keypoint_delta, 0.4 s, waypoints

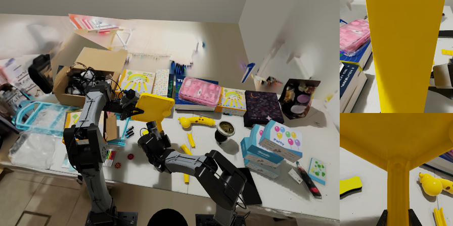R -23 733 445, 8 41 91, 92 -38 9, 23. L -114 621 498, 91 39 13, 12 3 -99, 12. Camera 849, 2 79 62, 100 -3 0

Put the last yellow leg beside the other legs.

R534517444519521484478539482 L488489492488512543491503518
